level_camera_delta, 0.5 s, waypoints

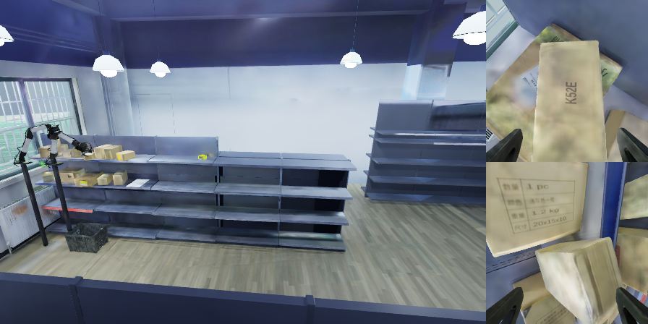R -2172 953 3409, 14 62 77, -10 79 -61, 93. L -2776 792 3642, -31 77 56, 88 1 48, 93. Camera 1066, 0 30 95, 100 0 0

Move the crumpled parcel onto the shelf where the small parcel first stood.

R488547475552498493501 L500500500500500500501
